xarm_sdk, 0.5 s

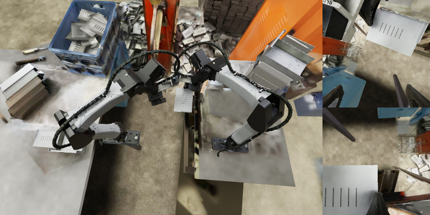R 274 -34 141, 6 39 -92, 100 -6 4, 2. L 197 94 227, 32 -39 -86, -93 -33 -19, 93. Camera -117 74 854, 35 2 -94, 7 -100 0
right.set_servo_cartesian([274.3, -33.5, 140.8, 177.7, -23.2, 87.3])
right.set_gripper_position(21)
left.set_servo_cartesian([196.8, 94.0, 227.4, -167.5, -27.7, -76.5])
left.set_gripper_position(844)

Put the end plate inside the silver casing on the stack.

right.set_servo_cartesian([305.5, -87.0, 168.2, 178.2, -32.7, 69.9])
right.set_gripper_position(0)
left.set_servo_cartesian([188.7, 99.5, 216.8, -172.2, -28.1, -77.8])
left.set_gripper_position(848)
